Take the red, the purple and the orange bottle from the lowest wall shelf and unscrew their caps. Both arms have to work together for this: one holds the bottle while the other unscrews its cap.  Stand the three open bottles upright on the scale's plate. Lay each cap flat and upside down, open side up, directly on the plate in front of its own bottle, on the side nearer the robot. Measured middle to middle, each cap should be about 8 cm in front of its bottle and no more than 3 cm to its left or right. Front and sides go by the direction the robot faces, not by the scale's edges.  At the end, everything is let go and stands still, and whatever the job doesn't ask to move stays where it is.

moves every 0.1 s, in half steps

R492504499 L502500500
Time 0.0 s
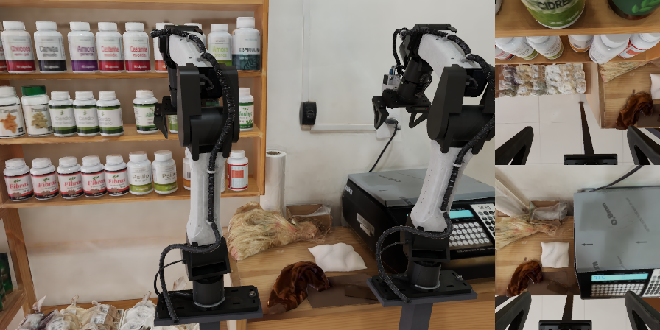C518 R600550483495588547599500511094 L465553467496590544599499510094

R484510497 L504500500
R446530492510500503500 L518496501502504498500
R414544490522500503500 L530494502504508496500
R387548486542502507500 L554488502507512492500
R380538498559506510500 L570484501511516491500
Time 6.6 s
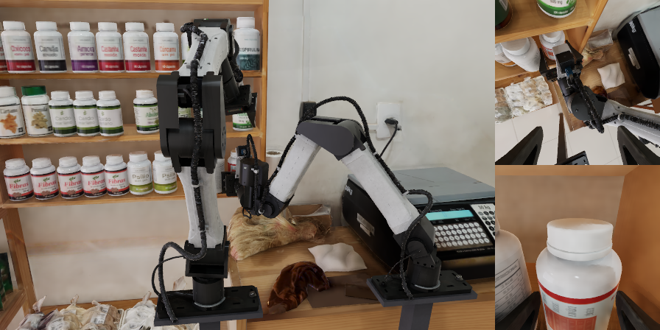C518 R495592510481497598598499519075 L498546463526582552596482480074

R496504500
hold
hold
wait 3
R500498502
R500498504
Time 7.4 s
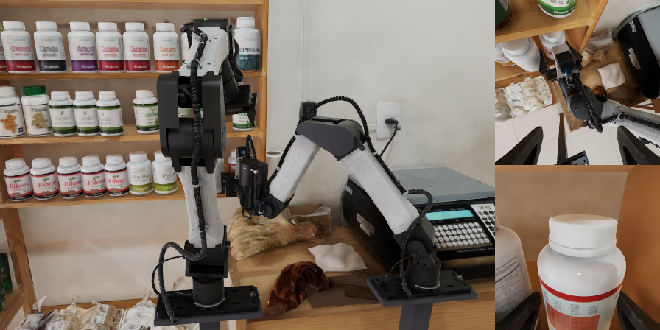C518 R495592510481498598598500519075 L498546463526582551596482480074

R500498506
R501498508
R502500506
R504500504
R504500504
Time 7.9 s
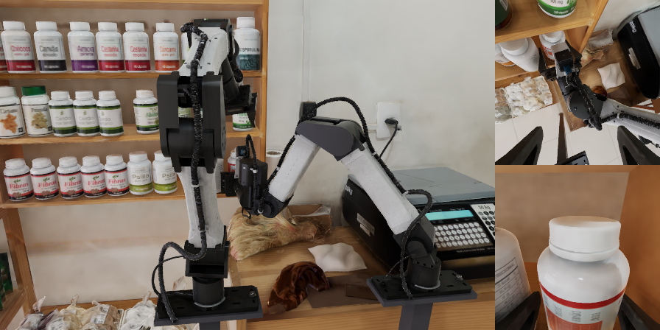C518 R494592511480498598598500520075 L498546463526582551596482480074

R504500502
R504500502
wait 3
R502500500500500500460
R502500500500500500460
R502500500500500500460
R502500500500500500460
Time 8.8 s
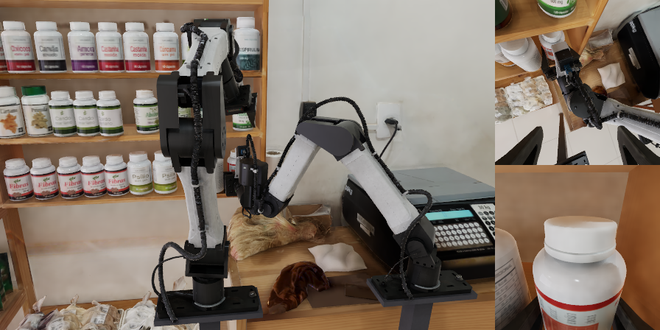C518 R495592511480498598598500520061 L498546463526582551596482480074

R502500500500500500460
R502490500504500504490
R502480498506500506490
R505470490507500511490
R507460480509500515490
R514462447509500515490
R524466415509502513490
R538464386507500509490 L500502502
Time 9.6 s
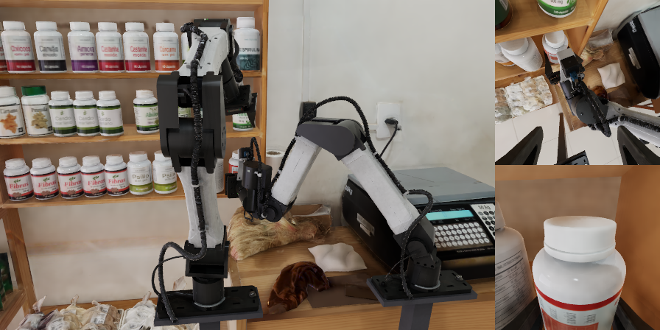C518 R496592505479495598598502522061 L498546463526582551596482480074

R549468371506502504490 L502502502
R576474379507502488490 L510514507494504500500
R597476394510502477490 L517524511488508499500
R611476405511498461490 L533550520474516498500
R610464409513494457490 L547568523466522496500
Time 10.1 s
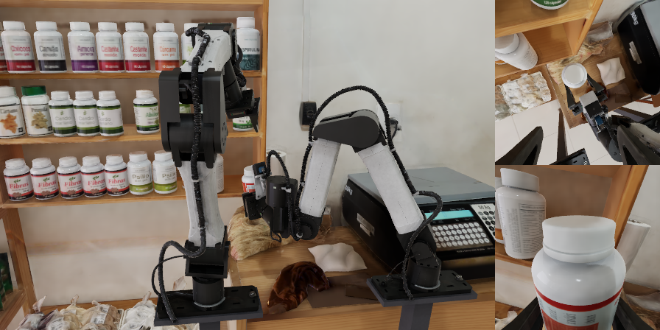C518 R510596482471501596594482529061 L500551465527586543596481478074

R592456418515492461490 L559578520458526493500
R577460429514492465490 L565582512456530491500
R549466455511498479490 L564574502458530491500
R534472474509502489490 L558566496463528489500
R521474487508504497490 L545542489473522490500
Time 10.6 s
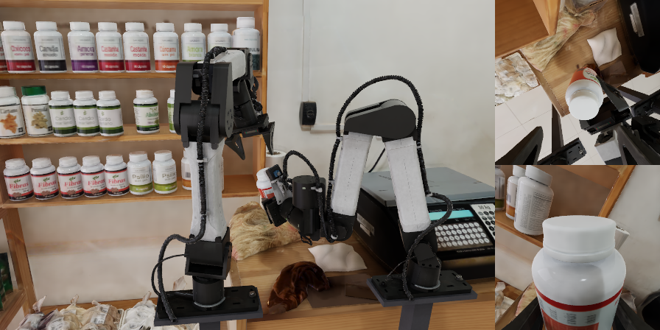C518 R520594472465503594587463534061 L511567470532593515592473471074

R521478491506504498490 L531522486483516491500
R521478491506504500490 L519506485491510491500
R518476493504506502490 L515500485493508491500
R516474493504506504490 L511500487494506494500
R516474493504504504490 L511500487494506494500
